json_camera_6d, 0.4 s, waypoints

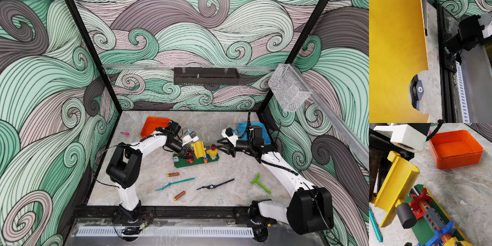R 177 112 788, -87 0 50, 36 -69 63, 35. L 53 181 792, 84 53 8, 1 14 -99, 15. Camera 887, 1 -65 -76
{"right": {"position": [0.177, 0.112, 0.788], "rotation": [-0.346, -0.725, -0.595, 0.358, -0.688, 0.631], "gripper": 0.035}, "left": {"position": [0.053, 0.181, 0.792], "rotation": [0.541, -0.834, -0.109, 0.009, 0.136, -0.991], "gripper": 0.015}}

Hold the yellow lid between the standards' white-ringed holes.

{"right": {"position": [0.180, 0.112, 0.774], "rotation": [-0.384, -0.559, -0.735, -0.031, -0.787, 0.616], "gripper": 0.036}, "left": {"position": [0.050, 0.184, 0.789], "rotation": [0.551, -0.821, -0.153, 0.018, 0.195, -0.981], "gripper": 0.000}}
